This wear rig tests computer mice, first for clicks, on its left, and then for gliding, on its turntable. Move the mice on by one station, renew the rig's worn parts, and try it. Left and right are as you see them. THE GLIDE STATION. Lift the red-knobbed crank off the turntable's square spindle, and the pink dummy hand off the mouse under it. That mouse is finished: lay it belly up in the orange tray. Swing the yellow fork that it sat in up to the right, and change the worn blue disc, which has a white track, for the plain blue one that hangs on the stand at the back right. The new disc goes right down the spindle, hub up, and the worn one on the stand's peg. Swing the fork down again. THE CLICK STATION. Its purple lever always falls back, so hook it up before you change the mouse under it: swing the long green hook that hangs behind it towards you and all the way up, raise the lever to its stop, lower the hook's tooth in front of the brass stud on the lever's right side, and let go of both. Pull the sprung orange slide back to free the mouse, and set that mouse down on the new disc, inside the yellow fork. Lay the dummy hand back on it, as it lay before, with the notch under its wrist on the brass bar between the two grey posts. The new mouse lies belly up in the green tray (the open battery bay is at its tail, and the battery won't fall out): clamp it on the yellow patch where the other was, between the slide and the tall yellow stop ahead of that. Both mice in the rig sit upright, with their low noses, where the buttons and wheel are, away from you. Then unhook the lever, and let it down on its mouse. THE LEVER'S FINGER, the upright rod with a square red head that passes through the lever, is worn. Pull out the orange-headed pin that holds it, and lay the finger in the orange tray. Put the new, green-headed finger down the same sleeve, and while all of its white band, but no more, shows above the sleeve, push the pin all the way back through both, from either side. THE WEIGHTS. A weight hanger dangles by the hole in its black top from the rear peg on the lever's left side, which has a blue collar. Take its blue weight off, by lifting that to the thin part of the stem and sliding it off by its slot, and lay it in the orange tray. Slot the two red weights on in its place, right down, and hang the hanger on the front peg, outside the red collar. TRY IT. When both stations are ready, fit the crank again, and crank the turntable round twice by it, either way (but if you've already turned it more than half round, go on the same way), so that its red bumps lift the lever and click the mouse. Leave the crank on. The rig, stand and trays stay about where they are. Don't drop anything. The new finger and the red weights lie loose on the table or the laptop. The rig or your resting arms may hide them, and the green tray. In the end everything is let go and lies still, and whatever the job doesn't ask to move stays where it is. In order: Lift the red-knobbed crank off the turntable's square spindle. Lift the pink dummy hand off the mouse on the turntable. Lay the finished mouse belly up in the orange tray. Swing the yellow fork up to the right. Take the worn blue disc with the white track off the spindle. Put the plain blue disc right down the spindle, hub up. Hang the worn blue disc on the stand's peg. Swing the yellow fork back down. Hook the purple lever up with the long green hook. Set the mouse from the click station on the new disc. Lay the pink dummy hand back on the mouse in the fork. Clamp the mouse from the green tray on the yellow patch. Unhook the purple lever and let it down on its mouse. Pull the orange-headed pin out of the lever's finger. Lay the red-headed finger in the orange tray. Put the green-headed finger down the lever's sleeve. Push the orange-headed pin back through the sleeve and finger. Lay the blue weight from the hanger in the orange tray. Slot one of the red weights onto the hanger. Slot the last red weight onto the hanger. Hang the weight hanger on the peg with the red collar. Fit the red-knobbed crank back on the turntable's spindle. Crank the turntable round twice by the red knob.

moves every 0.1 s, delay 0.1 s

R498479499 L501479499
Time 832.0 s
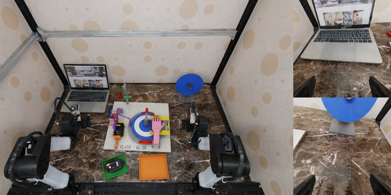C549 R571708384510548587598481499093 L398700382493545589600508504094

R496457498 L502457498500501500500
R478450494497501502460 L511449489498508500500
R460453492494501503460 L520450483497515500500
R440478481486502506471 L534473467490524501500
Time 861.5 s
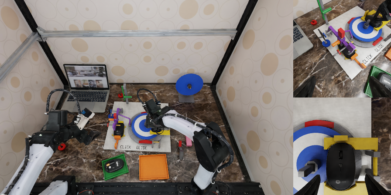C549 R516704369504590542600497497077 L431676347554568550571496429094

R498506501
R498504501
R498501501
R498500501
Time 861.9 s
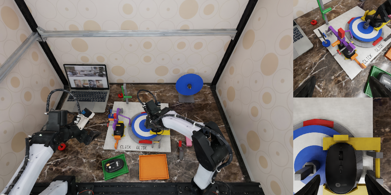C549 R516706369504590543600497496077 L431676347554568550571496429094

hold
hold
hold
R499505500 L509494498508506498500
R499509499 L518489495516512496500
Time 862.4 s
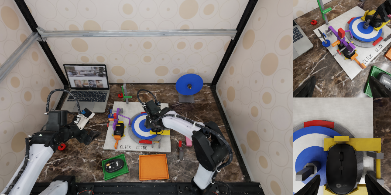C549 R515706369504590543600498496077 L431676347554568550571496429094

R499512499500501499500 L528482493524518494500
R498512500 L534475493530522492500
R497512501 L538470495535525491500
R498511501 L540467495538527491500
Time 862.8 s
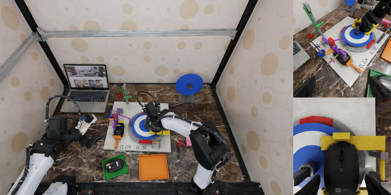C549 R515709369505590543600497496077 L438674344565555553559507420094

R499511501501500499500 L541464494539527491500
R499512501 L541461493541528490500
R498508501 L540459492542527490500
R499504501 L539458491543527489500
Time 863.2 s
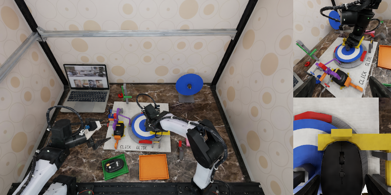C549 R515713369506590543600496496077 L450669343582532547539530413094

R499502500500500499460 L539457490544527489500
R500502499500500499460 L538459489544526489500
R500492499500500499460 L535459487543525489500
R501483499499500500460 L532458485543523488500
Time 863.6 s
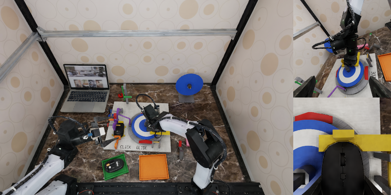C549 R515713369506590544600496495061 L462662342595510530520555419094

R501474499499500500460 L531462486538519489500
R500465500 L531463486534516490500
R498459498500500503490 L537464492526510492500
R497456496500501506490 L543466498519505493500
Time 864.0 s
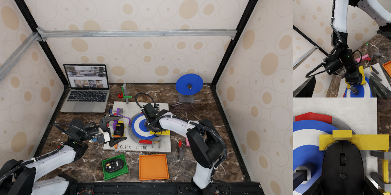C549 R515709368508591542600494495061 L476655339600496507508577436094

R494454490497502514490 L531476502512501495500
R490455484493502521490 L515487509506496496500
R487454478490503528490 L502493512503494498500
R485452475487503532490 L500494511502494498500
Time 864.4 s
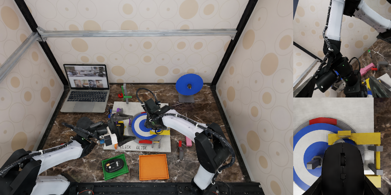C549 R513701365499592539600504494061 L484650336600493501506582443094

R481447471485503537490 L501494510502495498500
R477443467484503540490 L501495510501496498500
R475441464483503543490 L501495509501496498500
R474438462482503544490 L501495508501496499500
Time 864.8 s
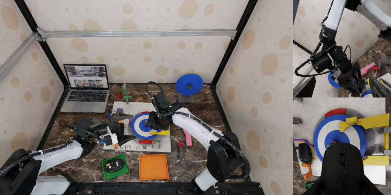C549 R509689358473592527593532485061 L484650337600492502507582444094

R474437462482503545490 L500495508501496499500
R474436461481502546490 L500495508501496499500
R474437459481501546490 L501495508501497499500
R474438459481501546490 L501495508500497499500
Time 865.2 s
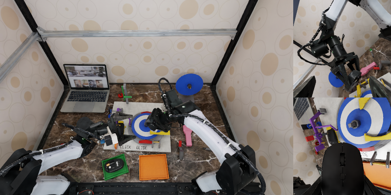C549 R503673348441579517573561470061 L484650337600492502508583444094

R475437461483501546490 L501495508500497499500
R476435464484501546490 L500495508500497499500
R479434469487500543490 L500495508500497499500
R480434472489500541490 L501495508500497499500
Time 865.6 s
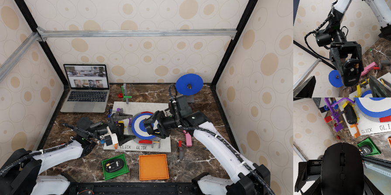C549 R496661337416554510543576452061 L484650337600492502508583444094

R485446481494498531490 L501495508500497499500
R490458487498496521490 L500495508500497499500
R494467493502495513490 L500495508500497499500
R496475494504495509490 L501495508500497499500
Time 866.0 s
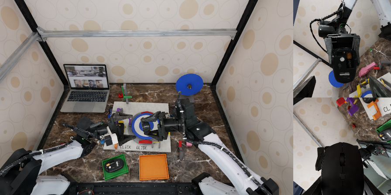C549 R492650334406533510521579442061 L484650337600492502508583444094

R497479493505495507490 L501495508500497499500
R498481493505495506490 L501495508500497499500
R498482492505495506490 L501495508500497499500
R498483492505495506490 L500495508500497499500
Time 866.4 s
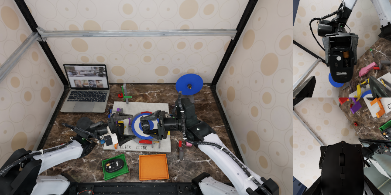C549 R492649334406531510519578441061 L484650337600492502508583444094

R498483492506495505490 L500496507500497499500
R499484492506494505490 L500499506
R499484492506494505490 L500500505
R499484492506494505490 L500500505
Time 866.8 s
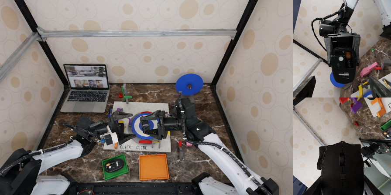C549 R492649334405531510519578441061 L484649338600491503509583445094

R499484492506495505490 L500500505
R499484493506495505490 L500500504
R499484493506495505490 L500500504
R499484493506495505490 L500500504
R499484493506495505490 L500500504
R499484493506495505490 L500500504
R499486493506496504490 L500500504
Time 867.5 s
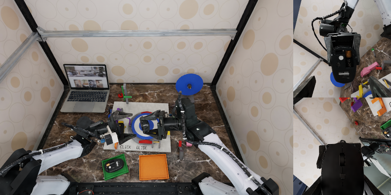C549 R492648334405530509519579441061 L484649338600491504509583445094

R500488495505497503490 L500500503
R500491496504498502490 L500500502
R500493498503498502490
R500494499503499501490
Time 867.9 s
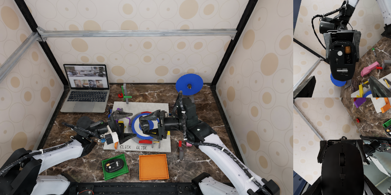C549 R492646332404527508518580443061 L484649339600491505510583445094

R500494499503499501490
R501495499
R500495499
R501495499 L506500502
R501495499 L512500503
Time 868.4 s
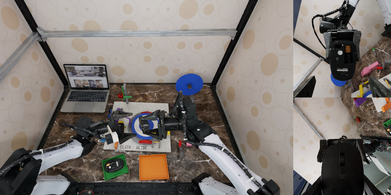C549 R491646332404527507518581444061 L484649339599491505510583445094

R500495499 L517500503500501499500
R500495499 L519500502
R501495500 L513500500
R501495500 L511496500502501498500
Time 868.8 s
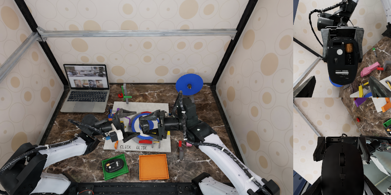C549 R491646332404527507518581444061 L488650341600492505510581443094

R500495500 L510494499503502498500
R500495500 L512495498503502498500
R501495500 L508496497503502498500
R501495500 L508496496503501498500
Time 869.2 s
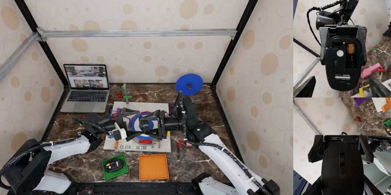C549 R491646332404527507518581444061 L492650342600492504509581442094

R501495500 L508495497503501498500
R500495500 L510495497503502498500
R500495500 L510495498503502498500
R500495500 L507496497503501499500
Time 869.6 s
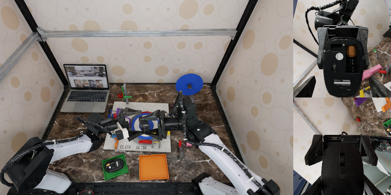C549 R491646332404527507518581444061 L494650343600491504509581442094

R501495500 L504496496503501499500
R501495500 L502496496503501499460
R500495500 L502497496502501499460
R500495500 L502497495502501499460
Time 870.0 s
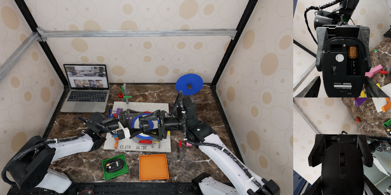C549 R491646332404526507518581445061 L495649343600491504509582443068

R501497499 L501497496502501498460
R501497499 L501497496502501499460
R501497499 L501497496502501499460
R501497499 L501497496
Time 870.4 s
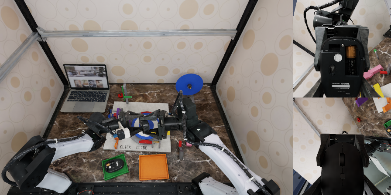C549 R491645332404526507518582445061 L495649343600491503509582443059

R501497499 L501497496
R501497499 L501497496
R500497499 L501497496
R500497500 L501497497
R500497500 L501497497
R500497501 L501497497
R500497500 L501497497
R500498500 L500498498
R499498500 L500498498
R499498501 L500498498
R499498501 L500498498
R499498501 L500498498
R499498501 L500498498
R500498501 L500498498
R500498501 L500498498
R499498501 L500498498
R499498501 L500498498
R499498501 L500498498
R500498501 L500498498
R500498501 L500498498
R499498501 L500498498
R499498501 L500498499
R499498501
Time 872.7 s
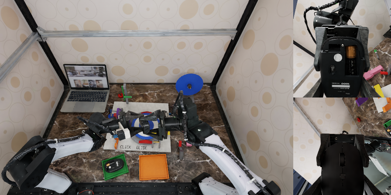C549 R492645332404526507518582446061 L495649342600491503509582444059

R499498502
R499498502500500500525
R499498502500500500525
R499498502500500500522
R499502502
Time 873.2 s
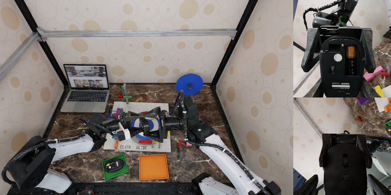C549 R492644332404526507518583447084 L496649342600490502509583445059

R500504502 L499501502
R500504502 L499501502
R517500500
R534496499 L499501502
R546495498499500498460 L502509497494496507490
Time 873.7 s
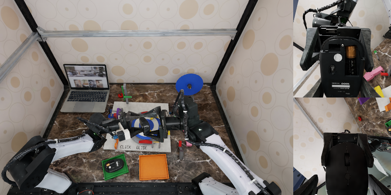C549 R494643332403525507518583447084 L496649341600490502509583445059

R547496494499497497460 L505518492489493513490
R530510498503491492476 L507529487483489521490
R516524505507487487500 L508540486478486526490
R505536513512484482500 L509555490473483532490
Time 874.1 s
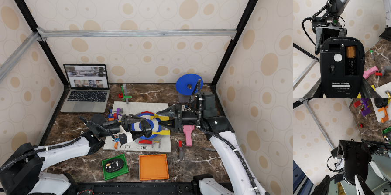C549 R508638336405527513519588456043 L498649336600499504504580440059

R502541518516484479500 L508562493471481536490
R503541521521484477500 L506564493471480538490
R505540523524485475500 L503563491472479538490
R505543527526483473500 L500562489472478538490
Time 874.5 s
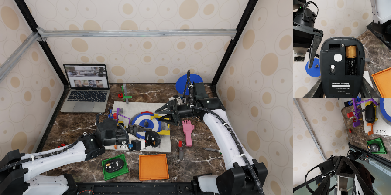C549 R508647345409542506539589476043 L503660329595530513490563423059

R505547529526481471500 L499562488471478538490
R507549531526479471500 L497565488471478539490
R508550531526476470500 L494566487471478539490
R510551528524474471500 L492562485473479538490
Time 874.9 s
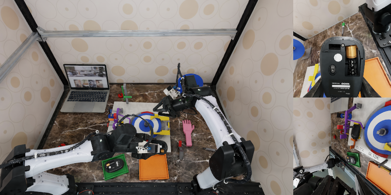C549 R509657357420560506560579512043 L507672323577562514486539409059

R511550526522471471500 L491557483474480536490
R513551523519469471500 L489552482476481534490
R514551520517467471500 L488547482478482532490
R516552516514465470500 L487543483480484529490
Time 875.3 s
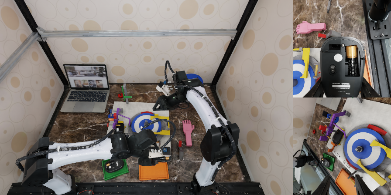C549 R511669369435576506568554549043 L510685317553584507492513401059

R517552513512463470500 L486540483482486527490
R518552512510462470500 L485541486486488523490
R519552510508461470500 L485543489489491519490
R519550507506462471500 L485547492493494513490
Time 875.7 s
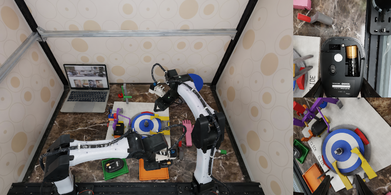C549 R514681379454589503556526579043 L510694313535594499502498400059

R520547505505464471500 L487549495495496509490
R519542503503467473500 L488539495496497507490
R519539503502470475500 L491529496497497506490
R518537503501473477500 L493518497497498505490
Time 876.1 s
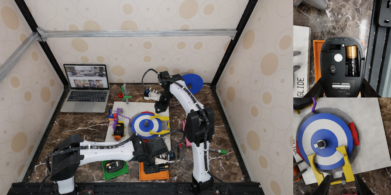C549 R517691386474596504529504596043 L509704312529596497505495400059

R518536502501475478500 L493514497497498504490
R515529499499483482500 L491515496497498505490
R512522495497490487500 L490515496497498505490
R510518492495495491500 L489515496497499506490
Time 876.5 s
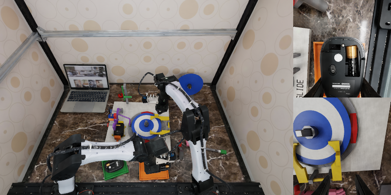C549 R520697390488599507506493600043 L510704312530595497505495400059

R509517489493498492500 L489516495497499506490
R508517488492499493500 L488516495497499506490
R508517487492500493500 L488516495497499506490
R507517487492500494500 L488516495497499506490
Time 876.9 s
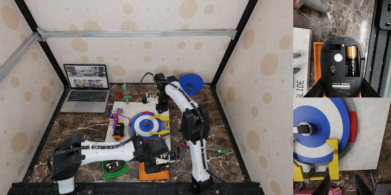C549 R521697390489599508504492600043 L510704313531595497505495400059

R507517488492501494500 L488516495497499506490
R507517487492501494500 L488516495497499506490
R507517487491501494500 L489514496497499506490
R507517487491501494500 L492510497498499505490
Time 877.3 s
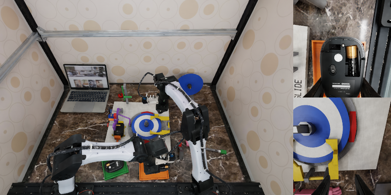C549 R521697391489599508503492600043 L508706312529596497506495400059

R507517487491501494500 L494506497498499503490
R507516487492501494500 L495504498499499503490
R507516488492501494500 L495503498
R506514488493501495500 L496503498
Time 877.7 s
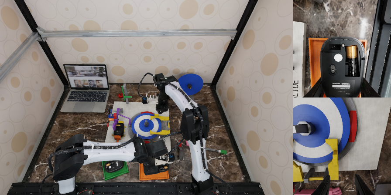C549 R521698391490599508503493600043 L508707312527596496507494400059

R506512488493501495500 L496503498
R506511488493501495500 L496502499
R506511488493501495500 L496503499
R505511488493501496500 L496503499
R505511489494501496500 L496503499
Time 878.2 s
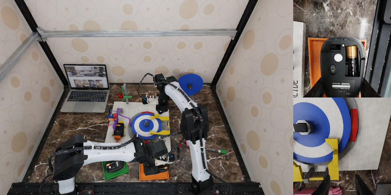C549 R521698390491599507503493600043 L508707311527596496507494400059

R505511489494501496500 L496502499
R505511489494501496500 L496502499
R505511489494501496500 L496502499
R505511489494501496500 L497502500
R505511489494500496500 L498502500
R504510490494500497500 L498501500
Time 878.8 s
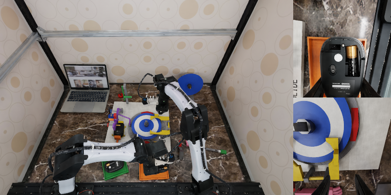C549 R522699390492600506503494600043 L507707311527596496507493400059

R503507492495500498500 L498501500
R502504495497501499500 L498501500
R501502496 L498500500
R501502497 L498501500
